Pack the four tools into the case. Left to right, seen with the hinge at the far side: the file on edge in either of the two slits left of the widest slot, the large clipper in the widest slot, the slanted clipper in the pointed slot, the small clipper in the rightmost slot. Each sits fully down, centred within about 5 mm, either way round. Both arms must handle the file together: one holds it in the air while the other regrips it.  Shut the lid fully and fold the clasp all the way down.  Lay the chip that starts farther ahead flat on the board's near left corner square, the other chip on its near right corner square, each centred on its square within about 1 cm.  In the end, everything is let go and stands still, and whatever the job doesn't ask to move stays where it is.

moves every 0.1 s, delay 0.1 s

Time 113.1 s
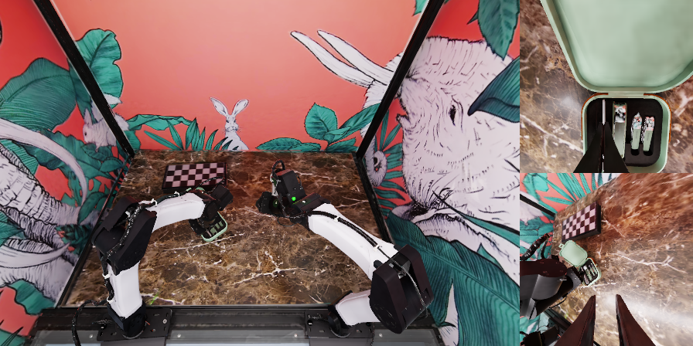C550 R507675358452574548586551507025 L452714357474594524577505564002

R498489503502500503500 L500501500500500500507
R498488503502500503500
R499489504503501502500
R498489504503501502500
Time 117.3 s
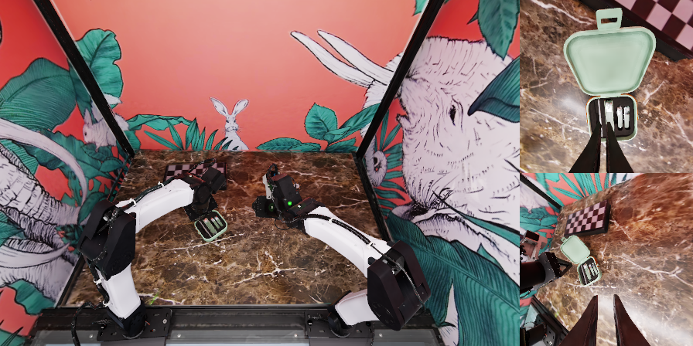C550 R501680358448571548585546526018 L451696364484596525583500555007

R449528503528465496494 L485448510491542488500
R447524503530464497493 L486467507494546487500
R446523503531464498500 L489474511498548484500
R447522502531464499500 L493480517502548482500
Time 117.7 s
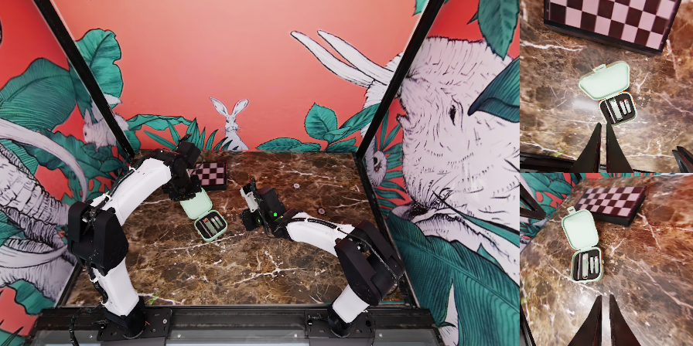C550 R488694357439567543574529561007 L443683369501598518596495526007

R448523500531465499500 L496483521505549480500
R458520500526471501495 L497488524507548479500
R466516500521478502495 L497492523508548479500
R476508502515485504500 L497494522512548478500
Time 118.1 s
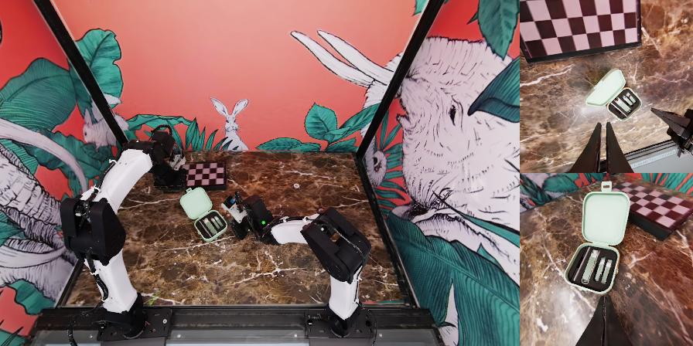C550 R477706357430562537553509585000 L436681376523596514597479487007

R483505502510491505500 L498494522516547478500
R487500501506494505500 L498498522521544478500
R490499499503495505500 L497502523525542477500
R491498497502496504500 L499511522530538477495
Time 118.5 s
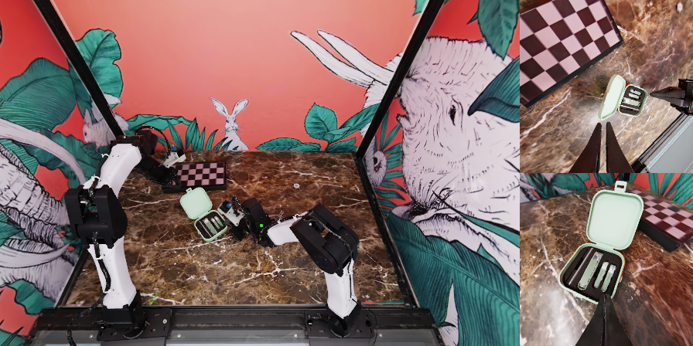C550 R474709358427557537546501589000 L430685383544589509579466449007

R493500496501496503500 L499517524534535477495
R494502496500497502500 L505520518530527481500
R494503495499497502500 L511522513525520485500
R494503495499497502500 L515520507519513489500
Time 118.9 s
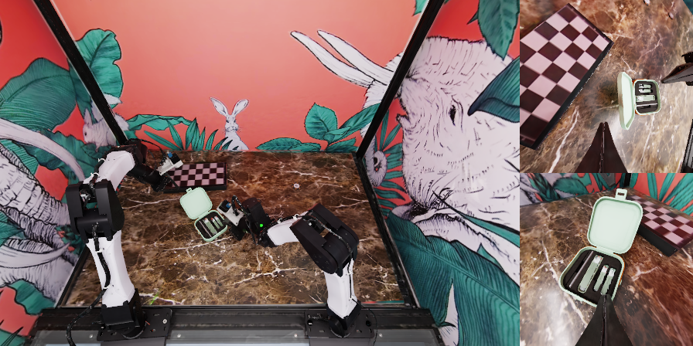C550 R473708358426556538545499589000 L426695387561579511556468423000

R494503495499497502500 L515516506515508491500
R494503495499497502500 L514514506512505493500
R494503495499497502500 L514513506510504494500
R494503495499497502500 L513504507509503494500
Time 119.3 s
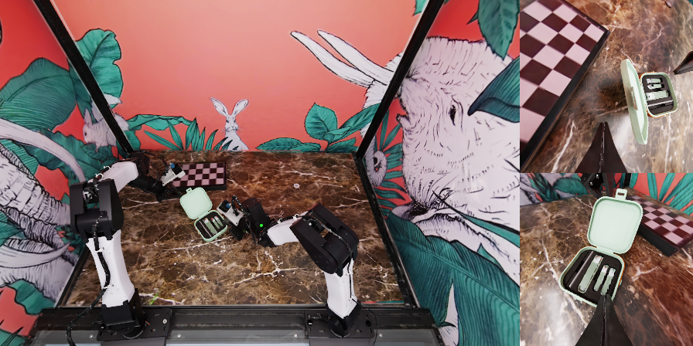C550 R473708358426556538545500589000 L428705385564576513549472418000

R495503496499498502500 L512497507508503494500
R497501497 L510491508507502494500
R498500499 L510490507506502494500
L510490505505502494500
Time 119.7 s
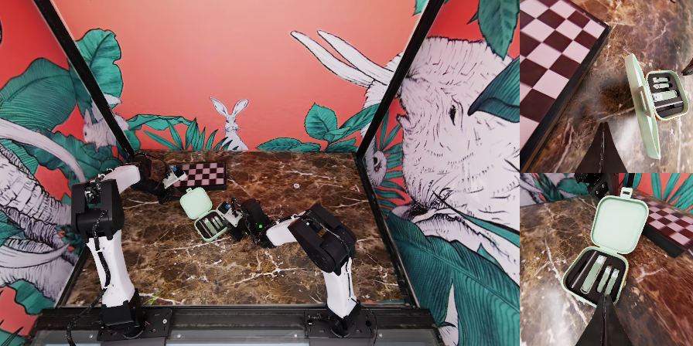C550 R472709357425555536544500590000 L429708385564575515549475417000

L510489504504502494500
L510489503504502494500
L510489503504502494500
L510489503504502494500
L510489503504502494500
L510489503503502494500
L510489503503502494500
L510488503504502494500
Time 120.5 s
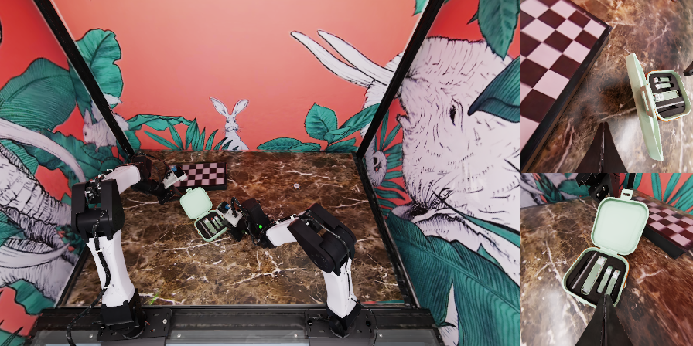C550 R471708357424554536543501590000 L429708386564575515549475416000

L510488504504502494500
L510488504504502494500
L510488504504502494500
L510488504504502494500
L510488504504502494500
L510488504504502494500
L510488504504502494500
L509489503504502494500
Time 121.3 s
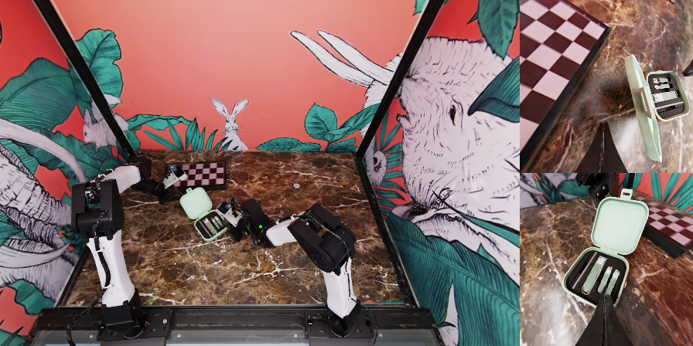C550 R471709357424554536544501590000 L429708386565574515548475416000

L506491503503502496500
L503493502502501498500
L501495502
L501495503
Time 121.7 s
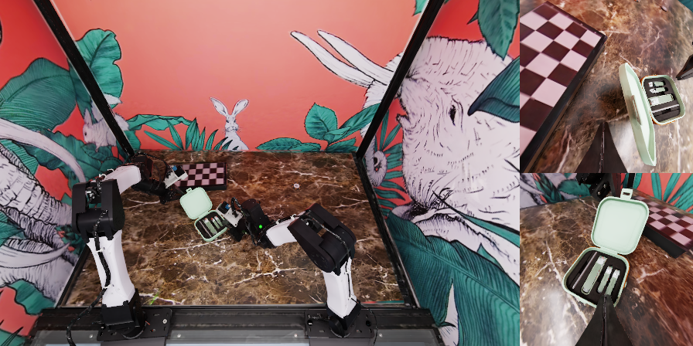C550 R471709357424554536544501590000 L431707386568572515547474415000

L501495503
R500503500 L501495503
R499506500 L500495503
R499506500 L500495503
R499507500 L500495503
R499505500500500500500 L500495503
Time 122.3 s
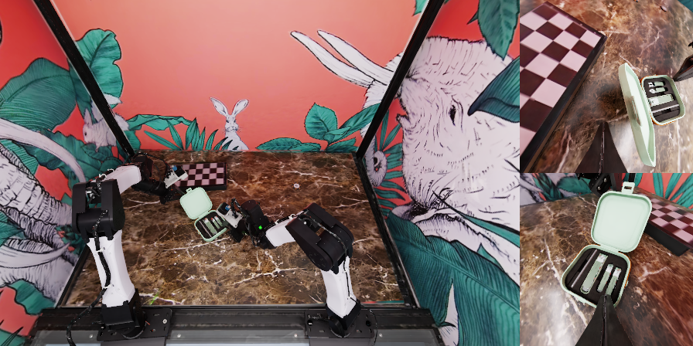C550 R471711357425555536543501590000 L431707386568572515547474415000

R498504501 L500495503
R499505500 L500495503
R500505500499501499500 L500495503
R500505500 L500496503
